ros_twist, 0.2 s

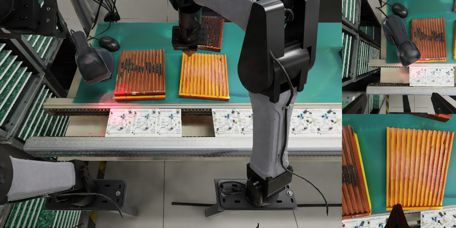R 420 -62 136, 25 -9 -96, -6 -100 8, 0. L 269 276 320, 49 1 -87, 1 -100 0, 92. Camera -81 1 569, 52 0 -85, 0 -100 0

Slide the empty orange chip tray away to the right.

right_twist: {linear: {x: 0.061, y: 0.080, z: -0.085}, angular: {x: -0.03, y: 0.08, z: -0.06}}
right_gripper: {position: 0.000}
left_twist: {linear: {x: 0.000, y: 0.000, z: 0.000}, angular: {x: 0.00, y: 0.00, z: 0.00}}
left_gripper: {position: 0.092}
